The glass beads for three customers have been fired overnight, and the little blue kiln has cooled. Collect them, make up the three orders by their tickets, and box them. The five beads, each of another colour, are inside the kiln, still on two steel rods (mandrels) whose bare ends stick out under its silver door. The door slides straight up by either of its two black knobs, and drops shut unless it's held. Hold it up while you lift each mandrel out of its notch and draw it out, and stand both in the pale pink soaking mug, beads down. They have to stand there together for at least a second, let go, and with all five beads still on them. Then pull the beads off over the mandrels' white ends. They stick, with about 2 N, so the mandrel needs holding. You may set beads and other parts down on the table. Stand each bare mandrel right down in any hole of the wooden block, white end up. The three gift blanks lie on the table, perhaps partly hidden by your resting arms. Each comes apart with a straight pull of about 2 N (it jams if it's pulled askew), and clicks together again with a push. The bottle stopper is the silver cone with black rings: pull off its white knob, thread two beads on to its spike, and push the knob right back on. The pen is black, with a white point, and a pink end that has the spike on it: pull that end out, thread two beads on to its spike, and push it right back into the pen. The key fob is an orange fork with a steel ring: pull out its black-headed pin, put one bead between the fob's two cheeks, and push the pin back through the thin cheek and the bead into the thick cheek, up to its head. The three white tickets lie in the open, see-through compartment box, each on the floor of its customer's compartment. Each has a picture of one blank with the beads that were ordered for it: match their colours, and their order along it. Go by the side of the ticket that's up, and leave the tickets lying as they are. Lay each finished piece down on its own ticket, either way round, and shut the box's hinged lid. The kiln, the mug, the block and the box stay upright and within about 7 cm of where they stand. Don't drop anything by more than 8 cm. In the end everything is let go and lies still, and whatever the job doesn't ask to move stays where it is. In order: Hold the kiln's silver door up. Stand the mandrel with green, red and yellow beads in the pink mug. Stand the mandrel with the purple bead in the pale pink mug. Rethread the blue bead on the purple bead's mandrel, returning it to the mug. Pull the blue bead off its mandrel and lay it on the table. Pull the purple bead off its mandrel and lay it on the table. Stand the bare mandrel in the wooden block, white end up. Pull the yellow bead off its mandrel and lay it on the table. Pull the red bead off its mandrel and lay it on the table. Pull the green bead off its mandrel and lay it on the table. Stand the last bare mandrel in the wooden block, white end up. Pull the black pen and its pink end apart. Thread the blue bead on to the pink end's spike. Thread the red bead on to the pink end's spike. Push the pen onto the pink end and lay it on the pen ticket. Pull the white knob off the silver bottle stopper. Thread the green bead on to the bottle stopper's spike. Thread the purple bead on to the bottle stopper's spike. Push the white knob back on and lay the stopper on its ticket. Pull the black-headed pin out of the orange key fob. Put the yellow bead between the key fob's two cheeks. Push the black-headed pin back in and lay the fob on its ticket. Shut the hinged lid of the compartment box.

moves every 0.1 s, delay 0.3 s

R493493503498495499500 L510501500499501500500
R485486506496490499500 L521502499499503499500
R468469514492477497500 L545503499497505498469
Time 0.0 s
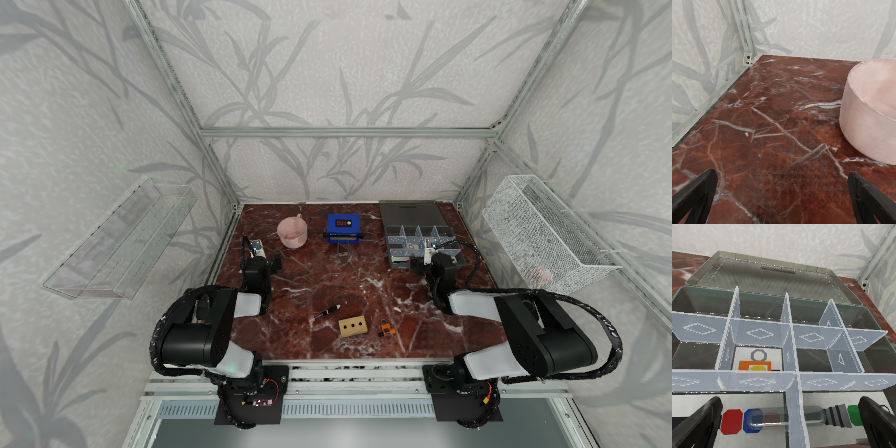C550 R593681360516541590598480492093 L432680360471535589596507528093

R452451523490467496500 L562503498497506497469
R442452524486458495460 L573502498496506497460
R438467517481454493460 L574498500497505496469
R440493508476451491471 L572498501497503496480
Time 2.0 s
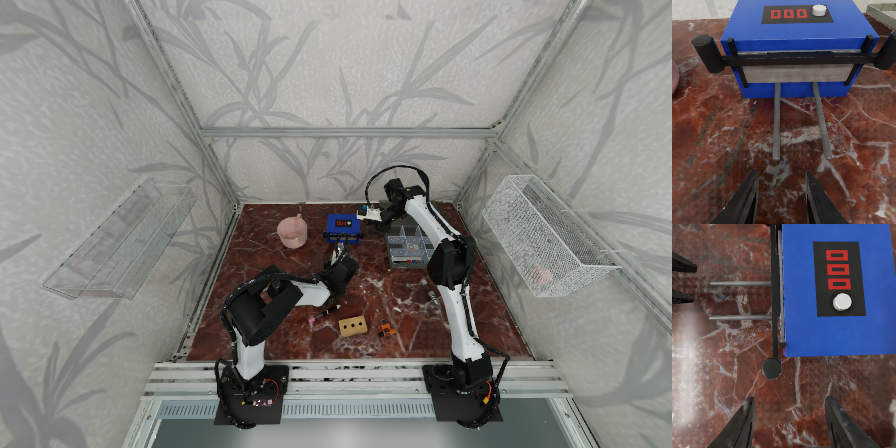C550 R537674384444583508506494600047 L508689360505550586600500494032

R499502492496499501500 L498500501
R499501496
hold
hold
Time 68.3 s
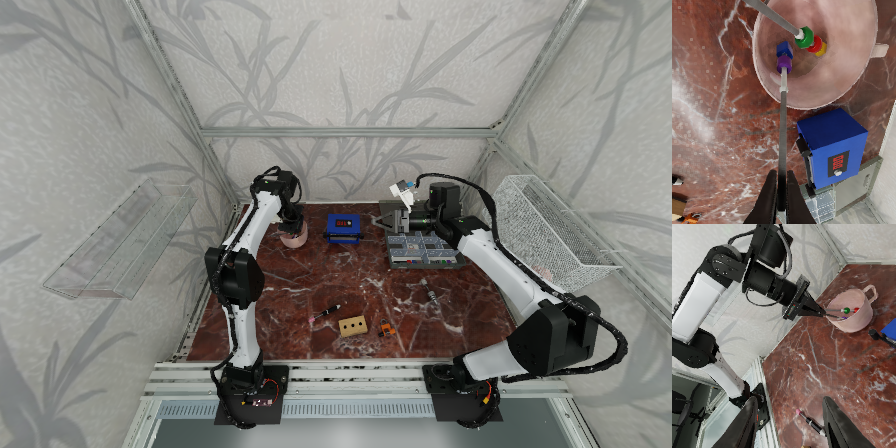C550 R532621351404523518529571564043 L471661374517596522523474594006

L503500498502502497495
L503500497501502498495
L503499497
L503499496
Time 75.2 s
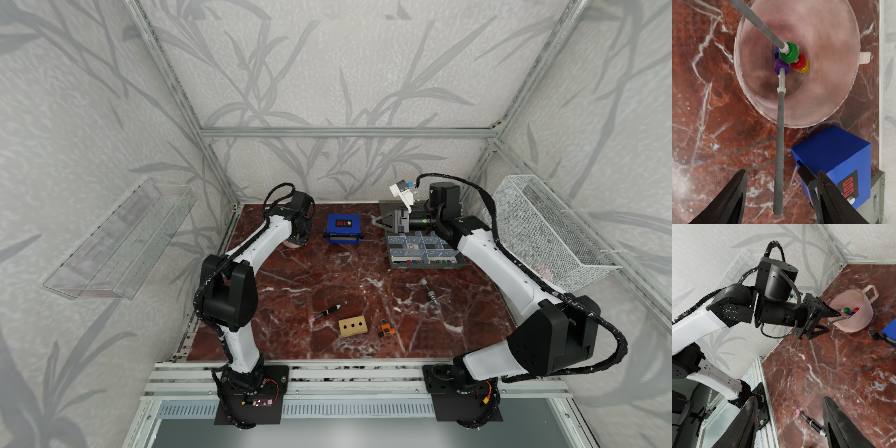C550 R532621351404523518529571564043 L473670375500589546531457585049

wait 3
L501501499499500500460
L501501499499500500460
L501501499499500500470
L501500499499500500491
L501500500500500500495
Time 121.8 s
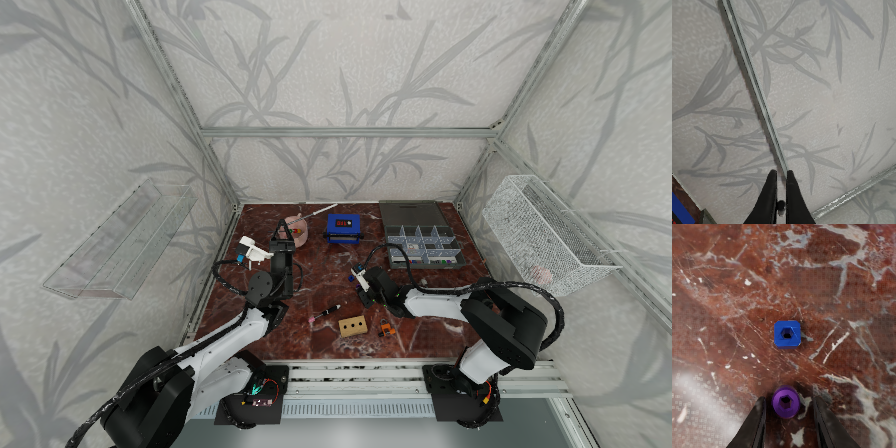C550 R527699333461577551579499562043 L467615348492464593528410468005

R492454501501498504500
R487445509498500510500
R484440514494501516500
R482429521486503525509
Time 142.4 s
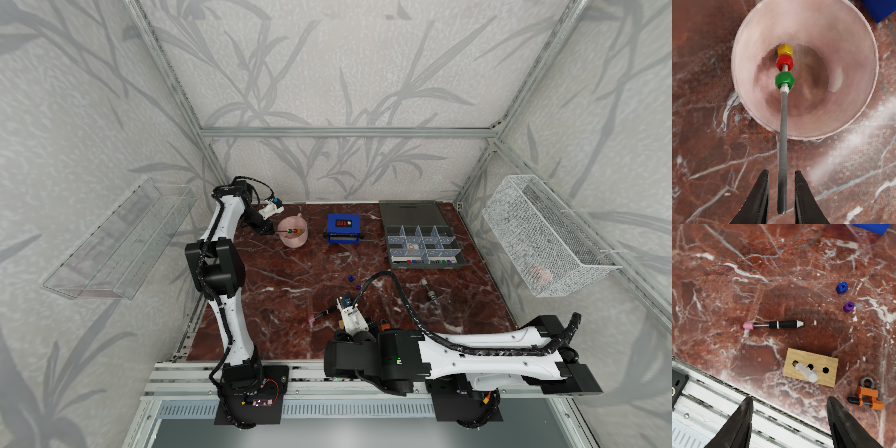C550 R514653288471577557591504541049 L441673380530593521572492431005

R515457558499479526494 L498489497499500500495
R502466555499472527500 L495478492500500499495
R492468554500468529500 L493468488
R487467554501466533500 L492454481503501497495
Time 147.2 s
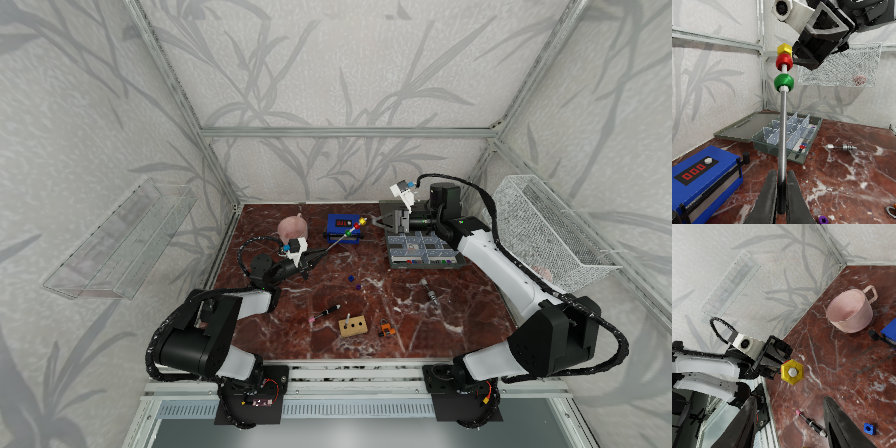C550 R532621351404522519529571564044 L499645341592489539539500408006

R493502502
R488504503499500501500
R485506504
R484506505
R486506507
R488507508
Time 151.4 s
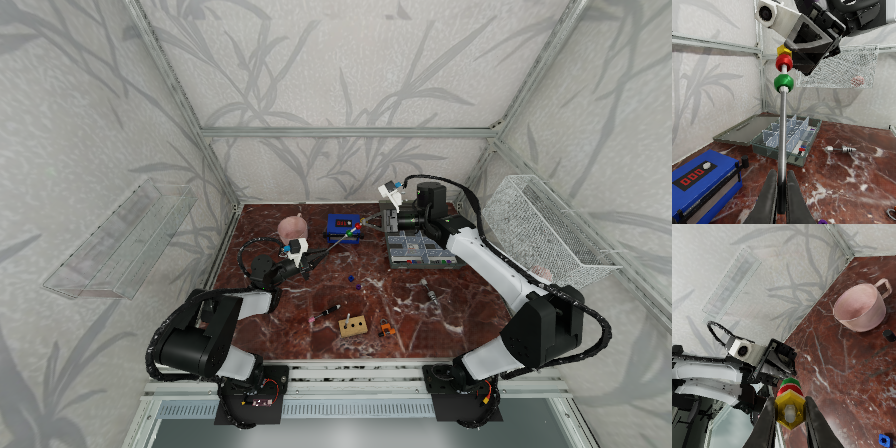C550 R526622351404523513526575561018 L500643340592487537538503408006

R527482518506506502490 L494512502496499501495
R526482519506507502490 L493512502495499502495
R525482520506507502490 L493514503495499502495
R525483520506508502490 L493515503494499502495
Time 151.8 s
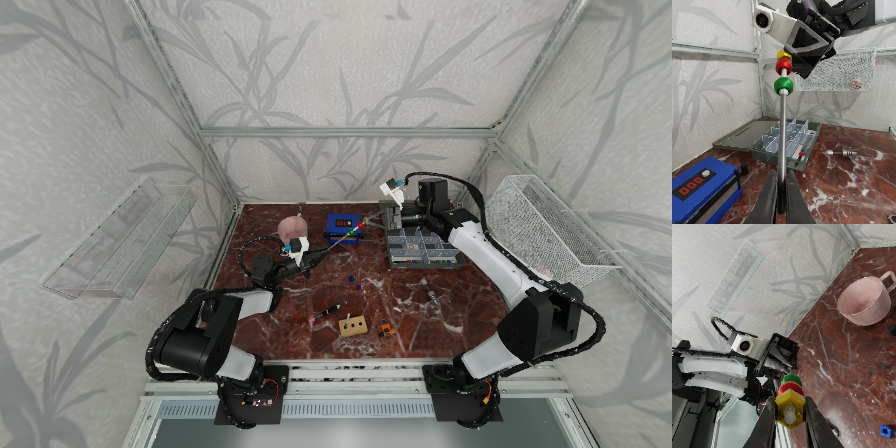C550 R527621351403524510525575561018 L501642340592486537538504407006

R525483520506508502490 L493515503494499502495
R525483520506508502490 L493515503494499502495
R519488519506508503490 L493515503495499502495
R513494517506508505490 L493515503495499502495
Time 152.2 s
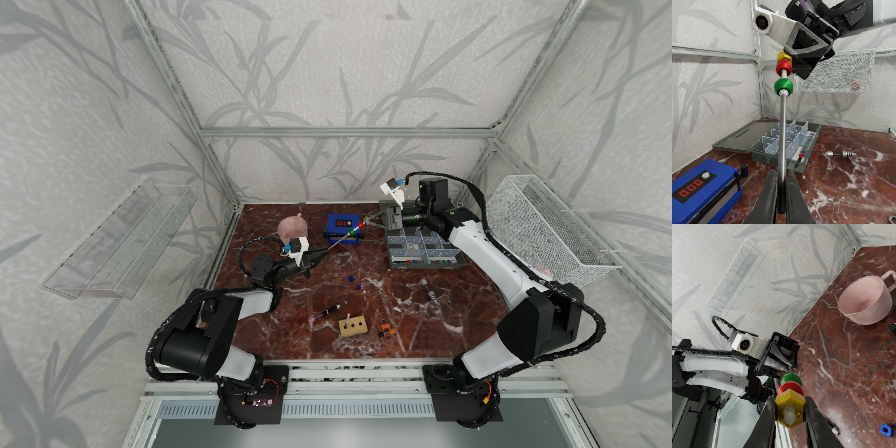C550 R527621351403524510525575561018 L501641340592485537538504407006

R508499516505508506490 L493515503495499502495
R504503513505508506490 L494515502495499502495
R499503511504508506490 L495510502496499502495
R491507504503505505490 L499505502
R491504502502503504490 L501502501
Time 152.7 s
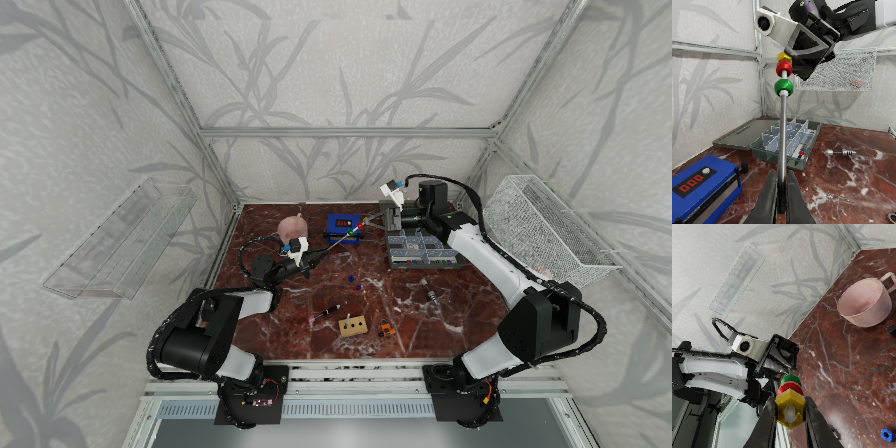C550 R528623353403521513524576560018 L499644341592487538539502408006

R493501501502502503490
R496498501503502502490 L502498500
R497498500503501501490 L502498499
R498498500 L502499499
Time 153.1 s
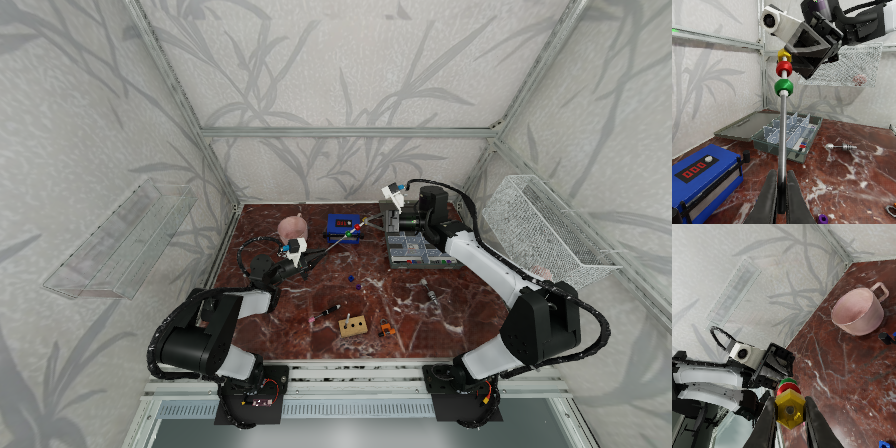C550 R527625354403517518524577559018 L498646341591489539540500408006

R498498499 L503499499
R499497499500502500490 L503498499
R500496500497503499490 L502498499
R501495500495504498490 L501498500
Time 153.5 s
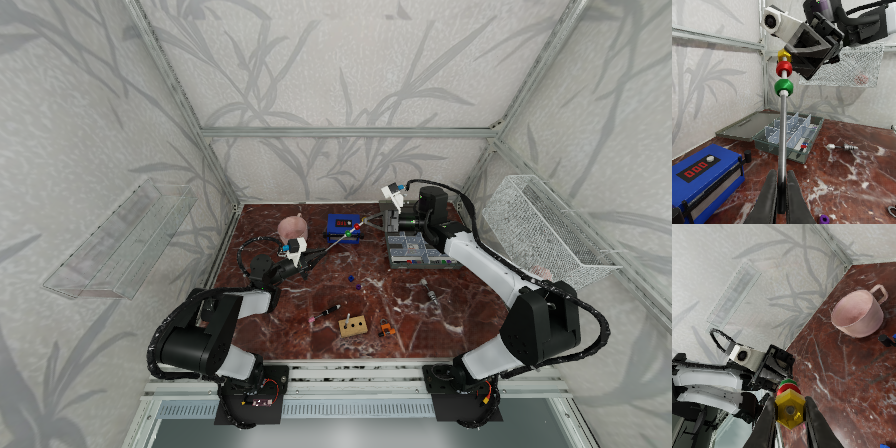C550 R527626355403517519525576560018 L498646341591489540540500408006

R501495500493505497490 L501498499
R502494501492506497490 L501498499
R502492501491506496490 L501497500
R503491502491506496490 L500496500
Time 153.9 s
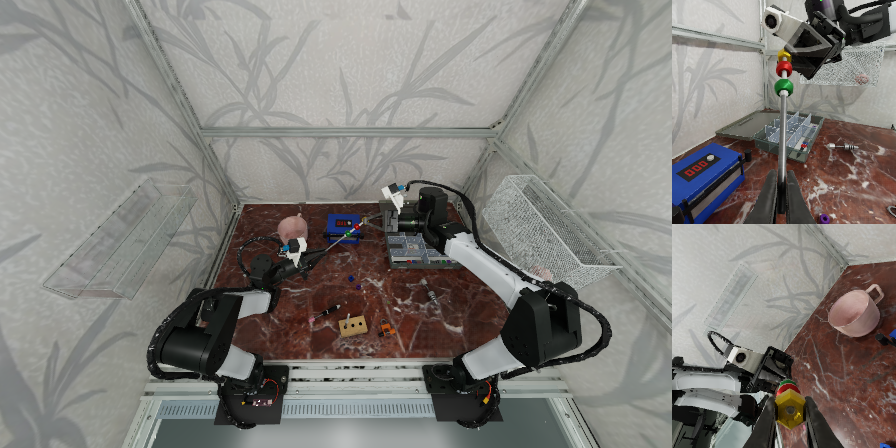C550 R527626355404519521528578556018 L498646341591490540540499408006

R504490502491506496490 L500497500
R507490503492506497490 L500498499
R509490504493506497490
R513488505495505498490
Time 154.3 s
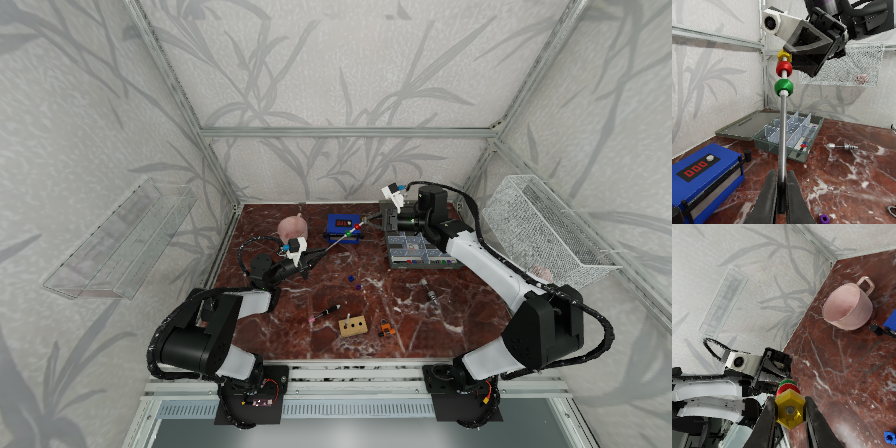C550 R527626355406525524534582547018 L498646342591489540540500408006

R514486505496504498490
R516485506497504498490
R516486506497503498490
R514488505498502499490
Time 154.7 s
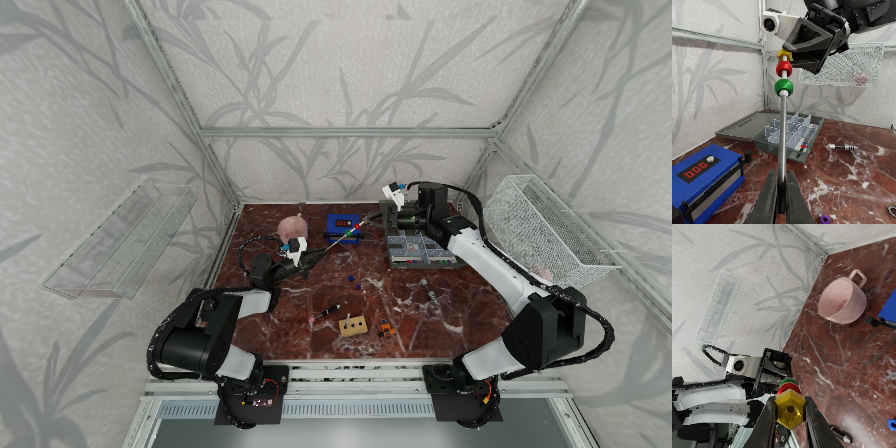C550 R529624356408529526537584541018 L498645342591489539540500408006

R512492503498501498490
R512496503497501498490
R511495503497501498490
R509496503
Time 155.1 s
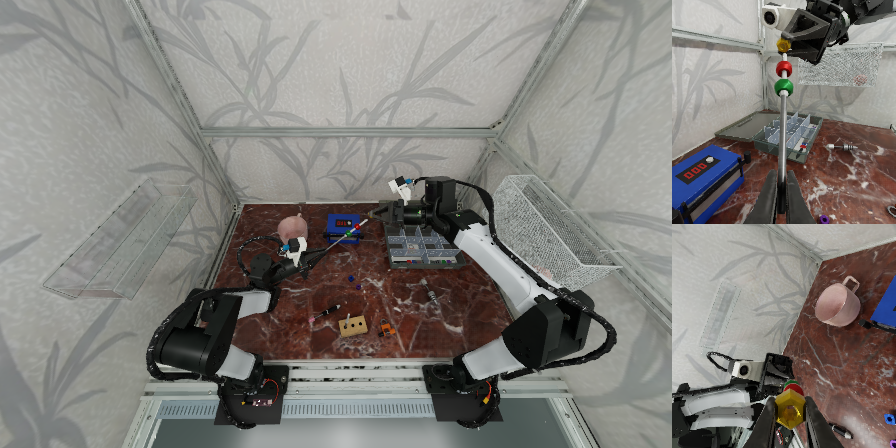C550 R532621357409530528539584538018 L498645341591489539539500408006

R507499502
R505501502
R504501502
R503501503
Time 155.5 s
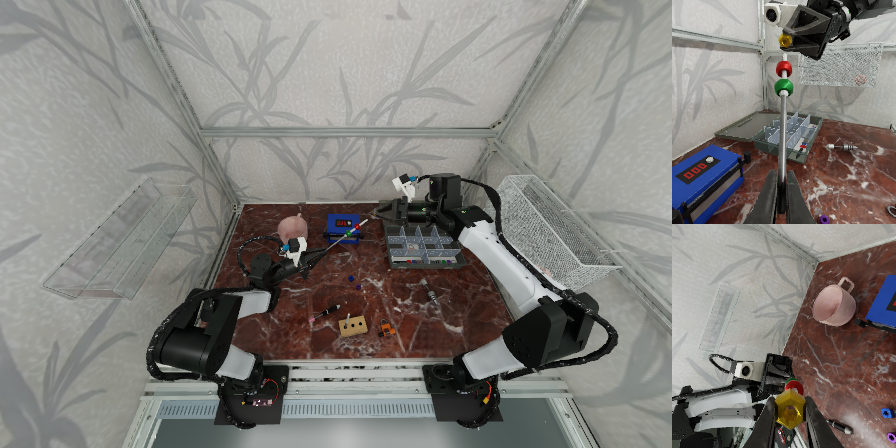C550 R534619357409531529540584536018 L498645341591489539539500408006

R503500503
R503501503
R501503502
R500503500
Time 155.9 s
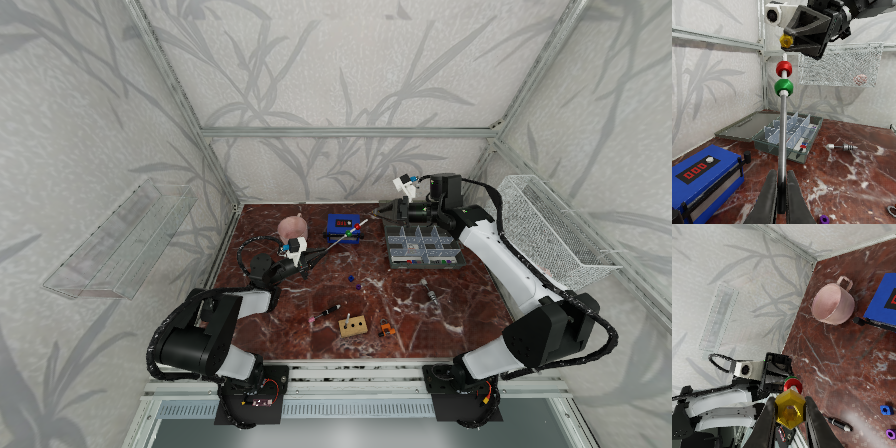C550 R535619357410531529541584536018 L498645341591489539539500408006

R499502499
hold
R499498499
R499498500
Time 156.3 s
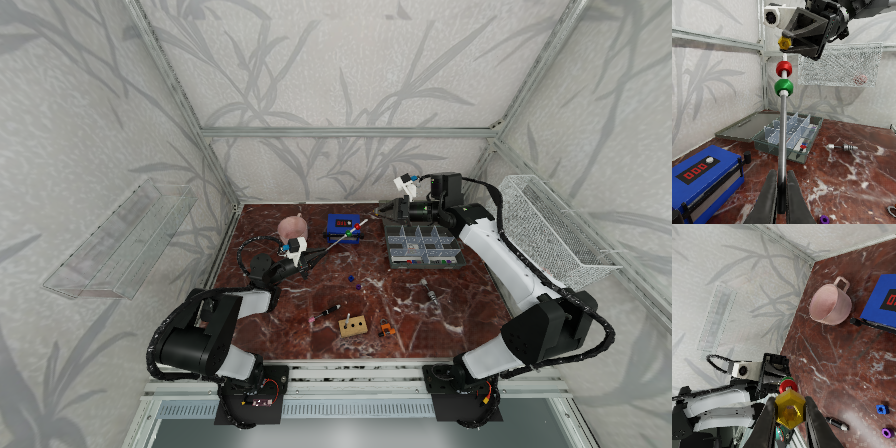C550 R535620358410532528541584535018 L498645341591489539539501408006

hold
hold
hold
hold
hold
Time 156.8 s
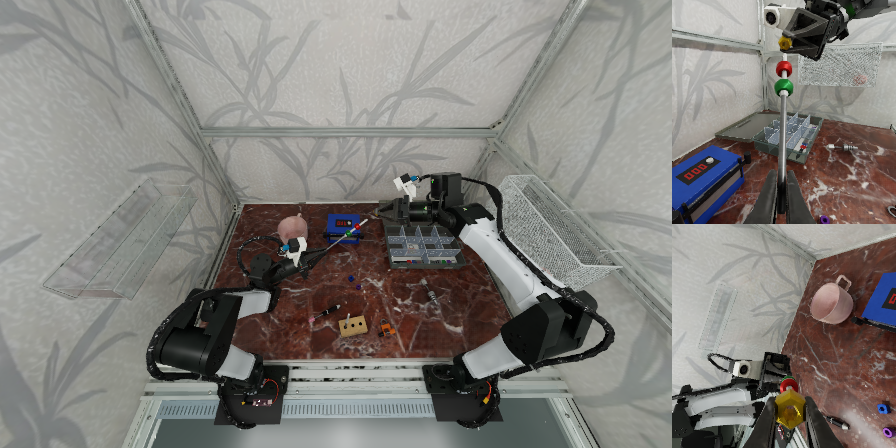C550 R535619358409532528541584536018 L498645341591489539539501408006

hold
R505508500503498498490
R510517500505496495490
R515542498510492487490
R518566496514488481490
R511586490517485476490
R504598485518484473490
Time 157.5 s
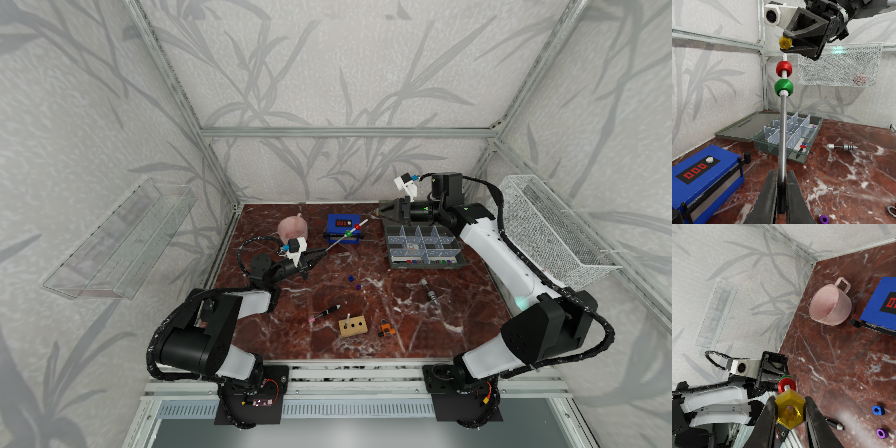C550 R537621359410533528543580542018 L498645341591489539539500408006

R497600483520484470490
R491596483523484470490
R488592485527483469490
R489591488528484468490
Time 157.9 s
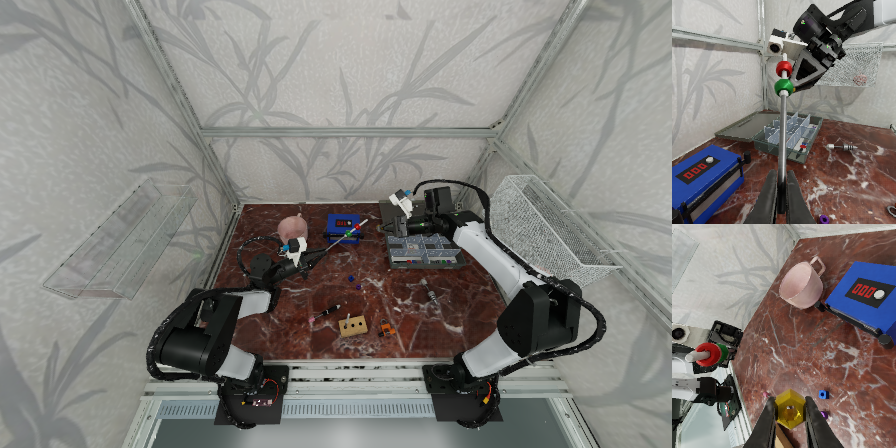C550 R539646355416549521551562560018 L498645341591489539539500408006

R492589492529485466490
R493587494530486466490
R499573498524490473490
R504559503518495480490
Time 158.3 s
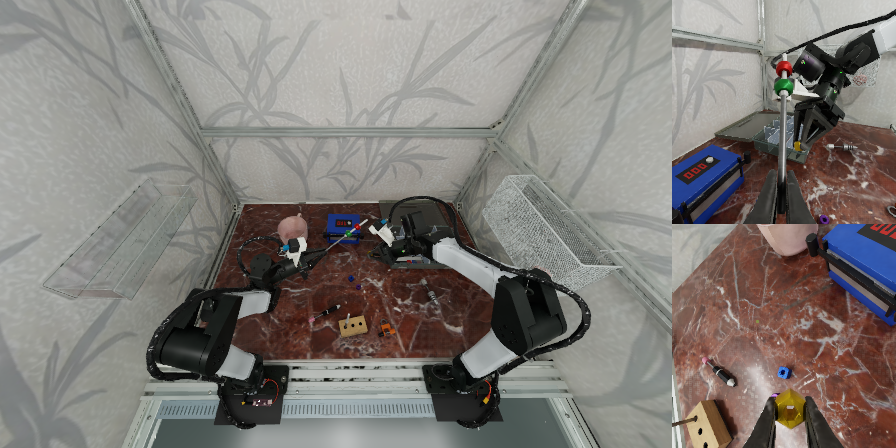C550 R533673348429567519550531581018 L498645341591489539539500408006

R507541508512499488490
R508531508508501493490
R507525504505501496490
R507523500503501496490
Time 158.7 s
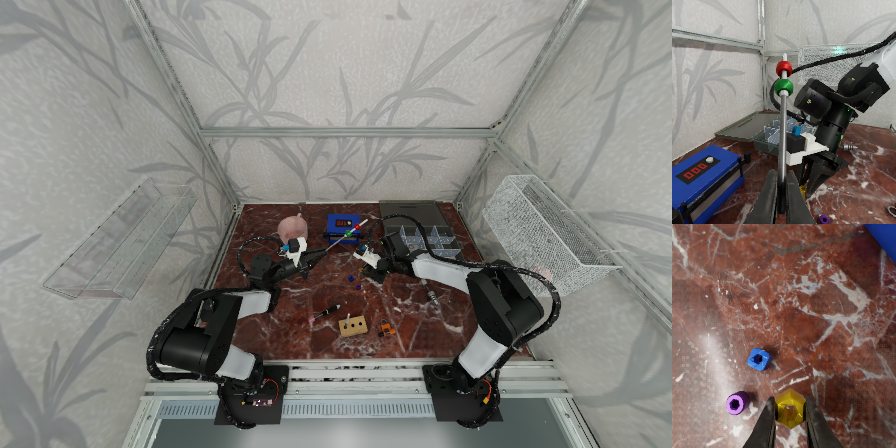C550 R530693346442577524545505589018 L498645341591489539539500408006

R507518497501501497490
R507514496500502497490
R507512495499502497490
R508512494498502496490
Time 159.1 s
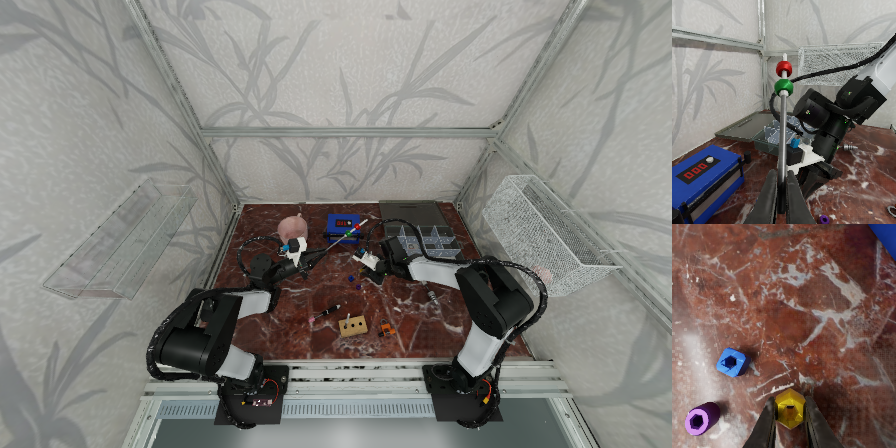C550 R530697348442577528544500590018 L498645341591489539539500408006

R508512494498502496490
R508513493498502496490
R507511494498501497490
R504508496
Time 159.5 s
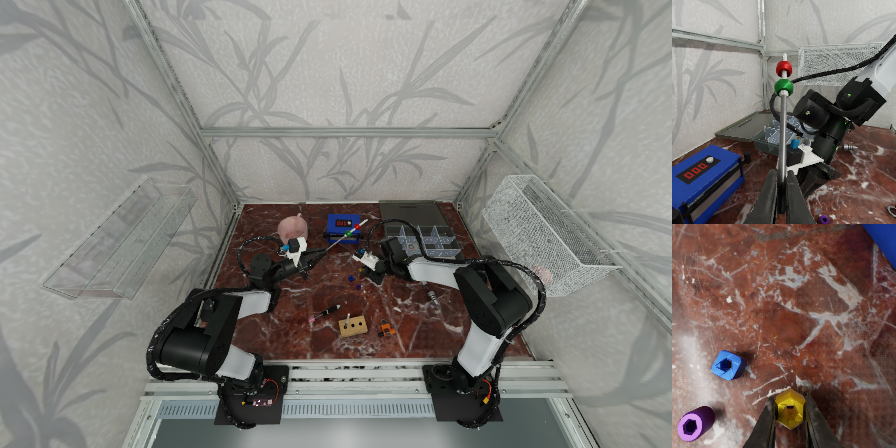C550 R531697348442576529545499589018 L498645341591489539539500408006

R502503498
R502503498
R502503498
R502503498
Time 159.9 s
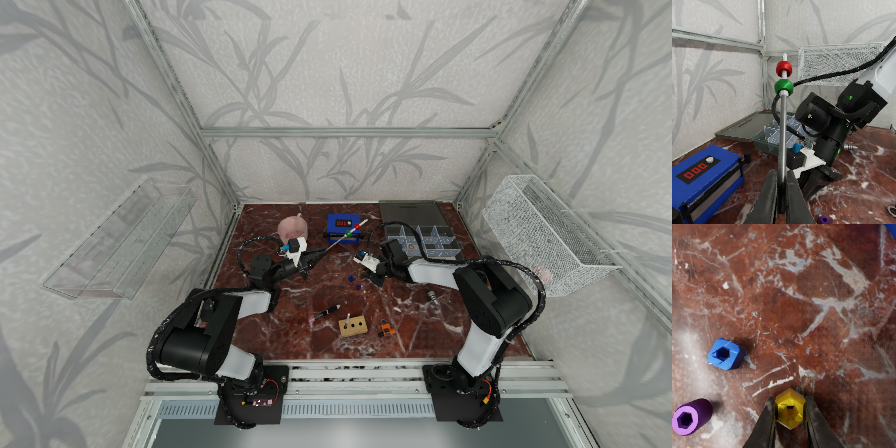C550 R532699347444578529545499589018 L498645341591489539539500408006

R502503498
R502503498
R502503498
R501503498
R501503497
R501503498
R502503498
R501502498499500499514
R501500498
R501499499499500499525
R500498498498500499513
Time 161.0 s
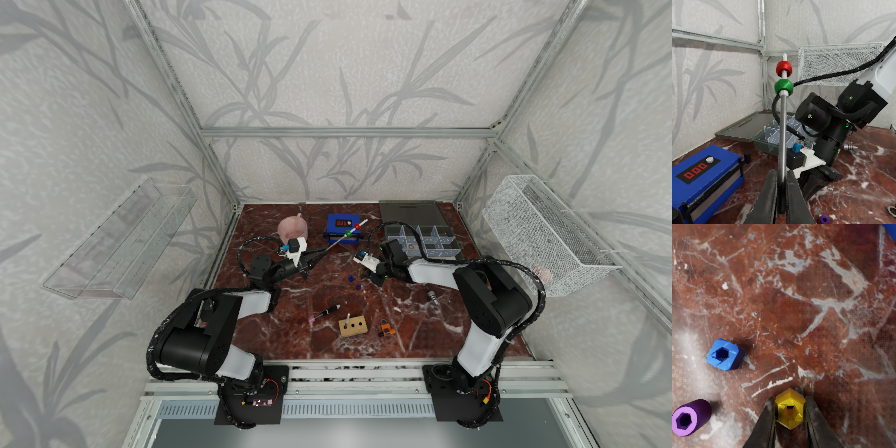C550 R532699347444578530545499589024 L498645341591489539539500408006

R500484497498500499507
R500470496
R499463497
R497455501
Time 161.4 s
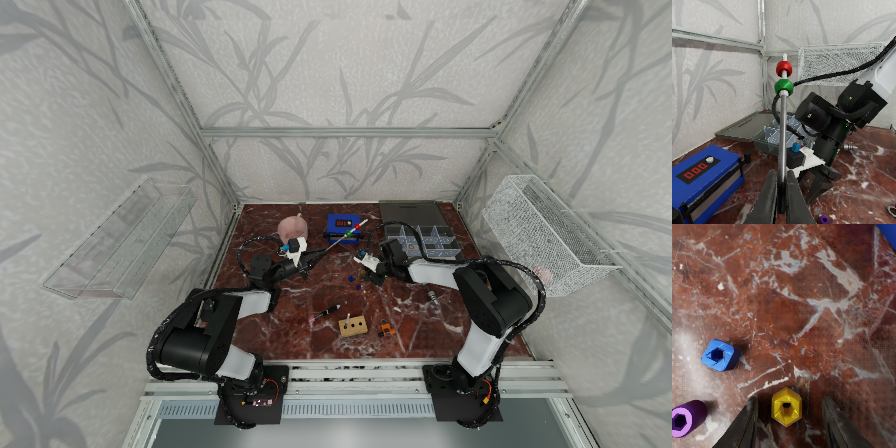C550 R532699348445578530546498589043 L498645341591489539539500408006

R495439507501501510500
R495427509499502517500
R497410509494503527526
R499397510490505534526
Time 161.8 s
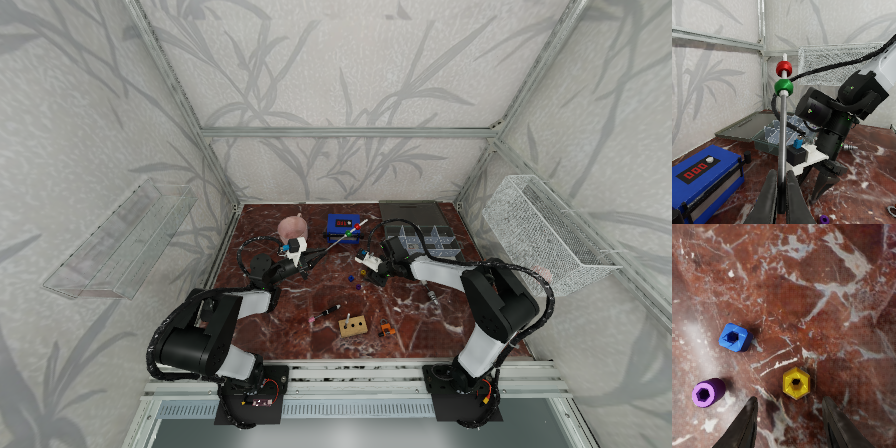C550 R534694345448582525546502589043 L498645341591489539539500408006

R499390506486505539519
R498387499483504541506
R498387494482503541500
R500386492481502541500
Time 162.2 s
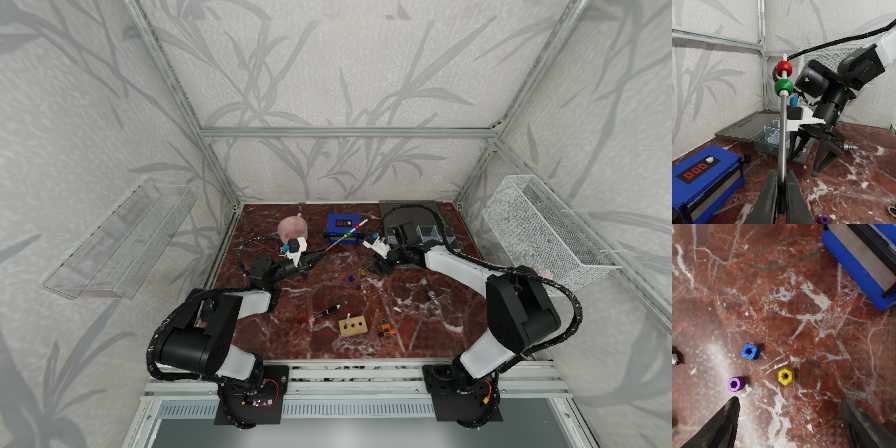C550 R538670350430568523551524582072 L498645341591489539539500408006

R501384491481502542500
R503382491482502542500
R496397490486501538500
R489411491491500533500
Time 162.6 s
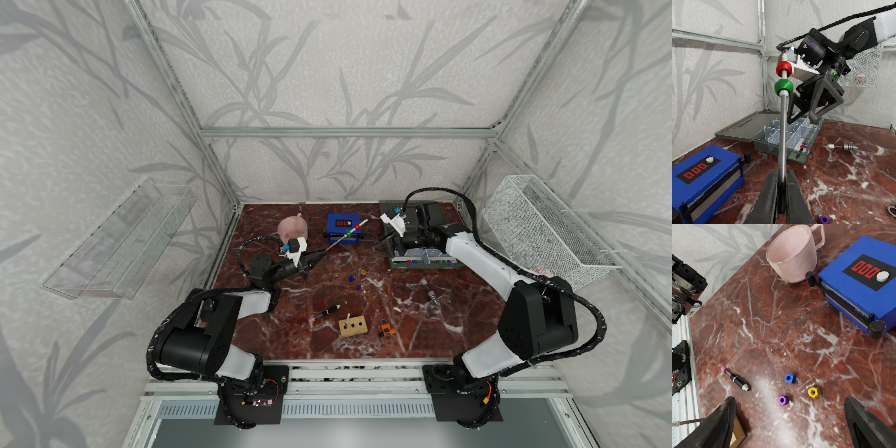C550 R541645353413544520545557569073 L498645341591489539539500408006

R475442491497497524500
R465470490500496516500
R459485491503495510500
R461488495506497507500
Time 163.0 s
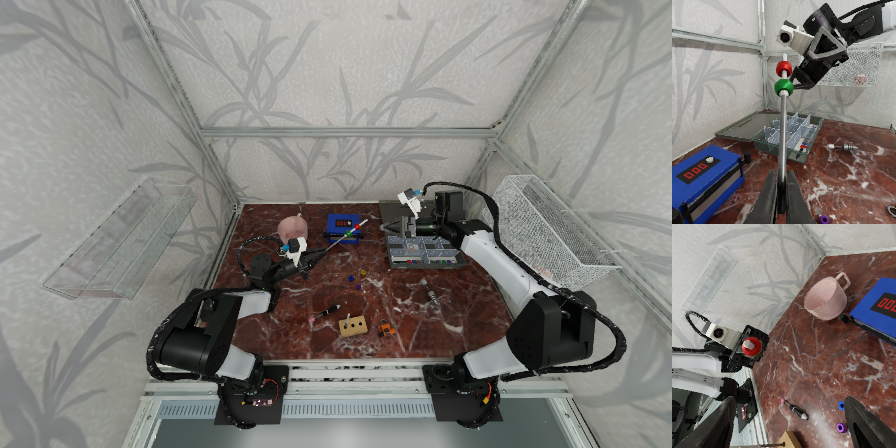C550 R540629353405524522532575558073 L498645341591489539539500408006

R466487502508500506500
R469488504508501505500
R479484504508502505471
R488480504508501504471
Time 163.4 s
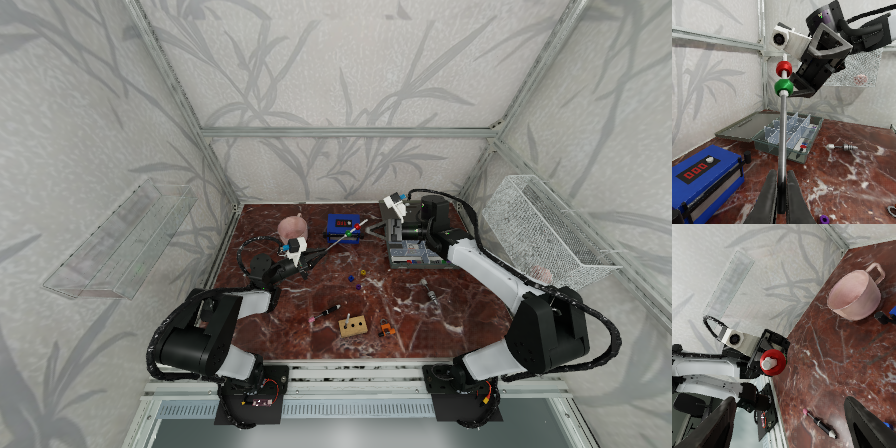C550 R527633350403520516525579556073 L498645341591489539539500408006

R496477503508501504483
R497477502508500504500
R497477502507500504500
R497477501507500504500
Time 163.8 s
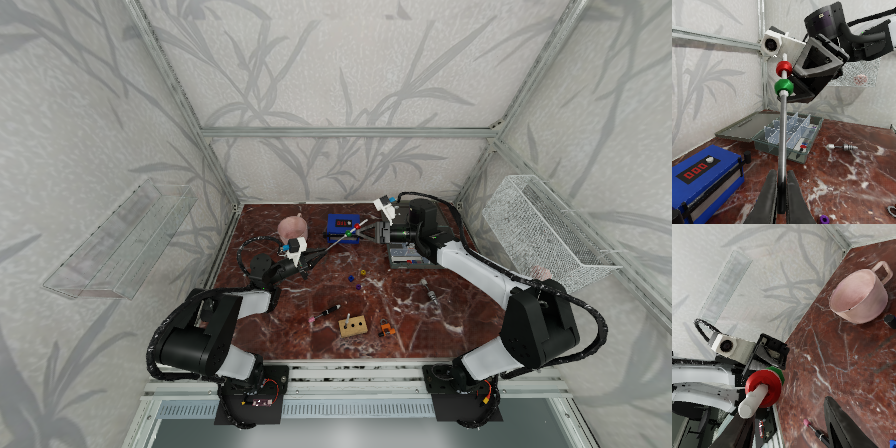C550 R522635351403519517526579556045 L498645341591489539540500408006

R498479501507500504500
R498481500506500503500
R499484499505499502500
R499487498504499502500
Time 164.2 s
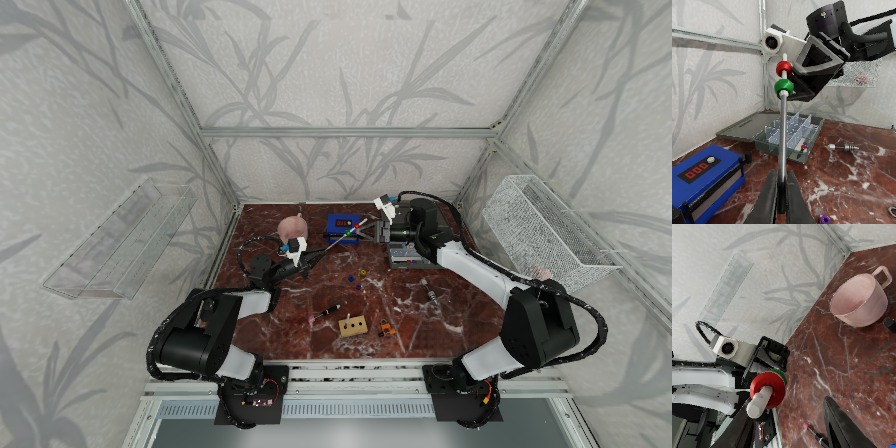C550 R522633351403518519525578557044 L498645342591489540540500408006

R500491498
R501495497
R501497497
R501498497
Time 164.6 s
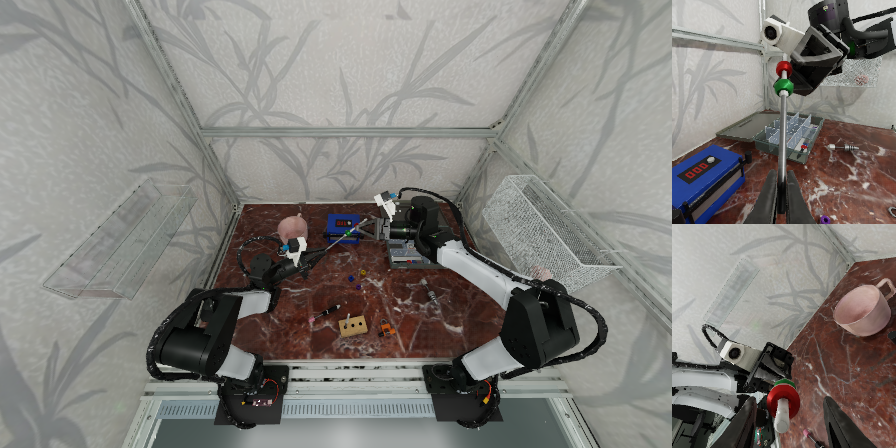C550 R521630352403515519524576561044 L498645342591489540540500408006

R500499498
R500501498
R500502499
R500502499
